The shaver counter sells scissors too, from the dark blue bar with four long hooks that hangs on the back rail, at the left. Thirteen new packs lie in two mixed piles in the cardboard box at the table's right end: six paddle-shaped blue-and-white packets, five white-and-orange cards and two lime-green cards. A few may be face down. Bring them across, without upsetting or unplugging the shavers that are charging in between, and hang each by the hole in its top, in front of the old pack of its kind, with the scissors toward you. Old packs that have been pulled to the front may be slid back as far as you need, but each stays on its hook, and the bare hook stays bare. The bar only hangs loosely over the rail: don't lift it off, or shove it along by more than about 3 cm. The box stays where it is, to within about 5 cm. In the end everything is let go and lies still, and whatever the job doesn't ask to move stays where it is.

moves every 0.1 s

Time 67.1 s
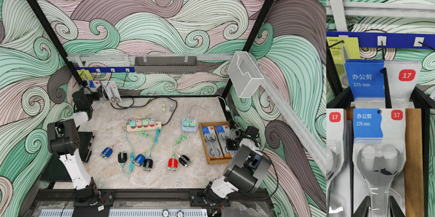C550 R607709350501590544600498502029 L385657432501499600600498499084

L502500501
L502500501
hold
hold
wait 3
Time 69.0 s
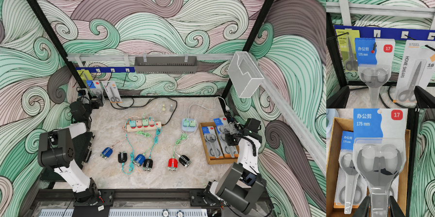C550 R599687350505586551598487513029 L389658414502501600600496498095

R492452512510490484500 L522486462502499488500
R493452513510490484500 L526488465502498486500
R491455513511490485500 L531488468502499484500
R489457513512490485500 L531490470501498483500
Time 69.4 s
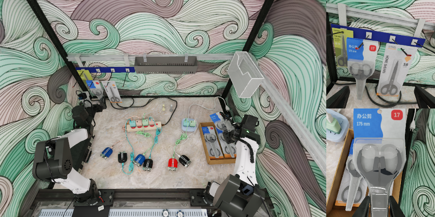C550 R594676352508581558593473524029 L400654403503498600599483496095

R487458514512489485500 L530492471500497481500
R485460515512489486500 L531493471499497480500
R483462517513489486500 L530497471498497480500
R483463518514489486500 L528501471497497480500
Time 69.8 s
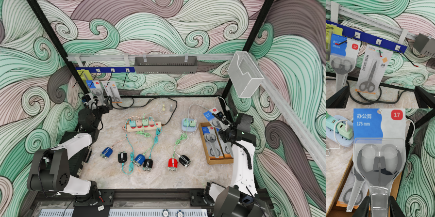C550 R586670353507576564586463535029 L414649396505494600594467493095

R482463520516489486500 L527504471495497480500
R482464520516489487500 L526504471495498480500
R481467520516489488500 L525504472495498480500
R480469519515489488500 L525505472494498481500
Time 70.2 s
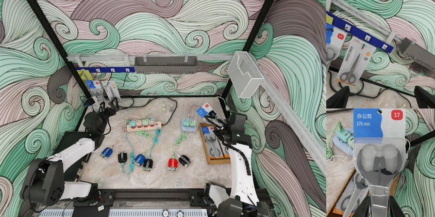C550 R578664357504569572577452542029 L427645388507493600586450491095

R479468519516489488500 L526508473494499481500
R479467519517489489500 L525508473494499482500
R479465520518490489500 L525509473493500482500
R478464520519490489500 L525508473493500482500
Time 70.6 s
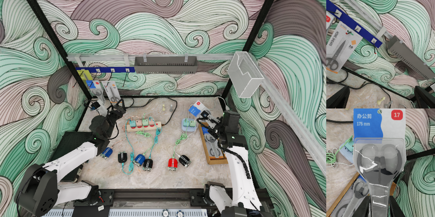C550 R569660360498563578566442548029 L440643381510493599575435488095

R477464520519490490500 L524508474493500482500
R476465520520490491500 L525508477493499482500
R475465521521490491500 L526509480493499482500
R475466520520491492500 L524507483494499483500
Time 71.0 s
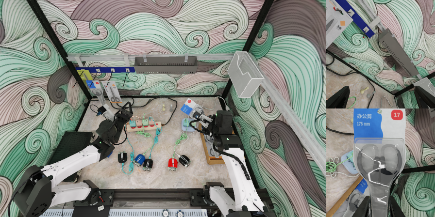C550 R559657363491555583554433550029 L452642373514495599562422487095

R473468521522491493500 L526504490494497482500
R471469521523491493500 L529503498495496482500
R472471521523492494500 L529504501495496483500
R468469522524491495500 L526505507495494484500
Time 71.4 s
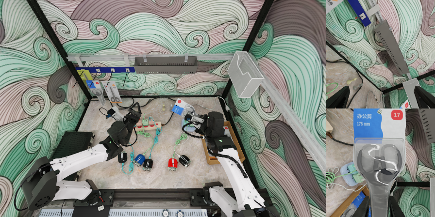C550 R549657366482546587543424549029 L465643372515497599548413490095

R465469524526491496500 L524502512497493483500
R468471523524492497500 L519500513498493485500
R467472523525493498500 L512501513498493488500
R465469524527494499500 L505501513499493491500
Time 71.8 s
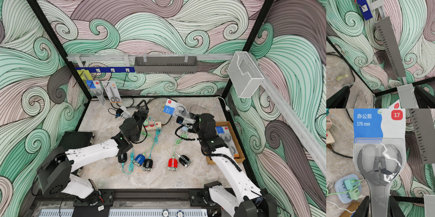C550 R537658370472536589534417544029 L474643377509497600537407494095

R464468523527494500500 L502499514499493493500
R463467523527494500500 L499501512499495495500
R463464523528495502500 L496502510499496498500
R462463522529495503500 L494503509499496499500
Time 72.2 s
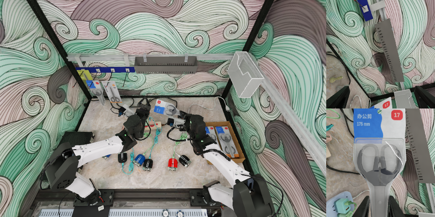C550 R524659375463524590527410535029 L476642380506497600532405495095

R461465521529496504500 L494503509499497500500
R461464520529497505500 L494503508499497500500
R463462518528498506500 L492503507498497500500
R475460514525499506500 L492503506499497500500
